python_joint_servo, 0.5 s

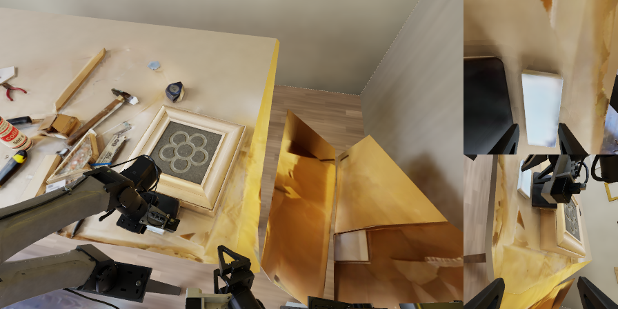R joints 100 88 27 23 52 -32, 71 25 89, 69 60 -40, 55 -8 83, 80. L joints -21 72 33 -50 1 79, 158 255 26, 1 0 -100, -99 17 -1, 43. Camera -2 -16 715, 52 8 -85, 16 -99 0
right.servo_j([1.748, 1.538, 0.465, 0.398, 0.913, -0.566])
right.gripper.move(0.080)
left.servo_j([-0.365, 1.253, 0.572, -0.869, 0.012, 1.382])
left.gripper.move(0.043)

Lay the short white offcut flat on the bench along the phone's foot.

right.servo_j([1.748, 1.538, 0.465, 0.398, 0.912, -0.566])
right.gripper.move(0.081)
left.servo_j([-0.439, 0.965, 0.440, -1.040, 0.005, 1.312])
left.gripper.move(0.042)
